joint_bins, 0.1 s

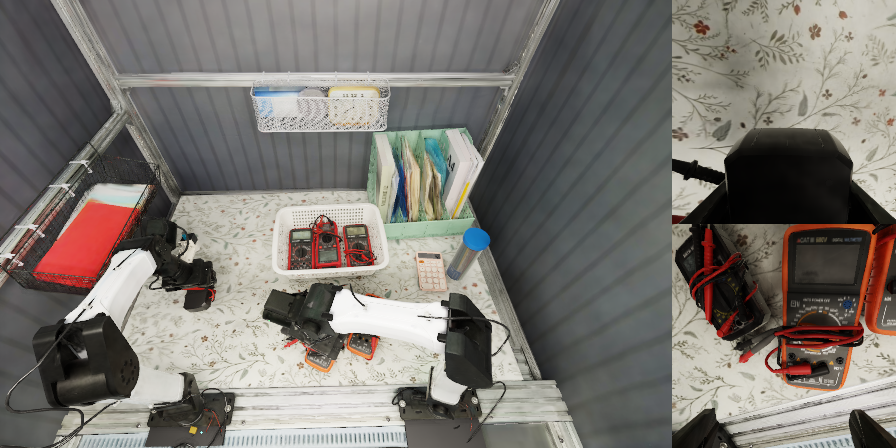R joints 70 96 79 -65 8 97, 132 2 129, 17 9 -98, -43 -89 -15, 86. L joints 9 84 64 -59 8 4, 294 323 117, 22 -13 -97, 5 -99 14, 67. Camera -119 -49 873, 63 -1 -78, -3 -100 0

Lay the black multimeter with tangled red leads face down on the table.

129 131 129 127 129 129 254 128 129 127 129 125 129 78
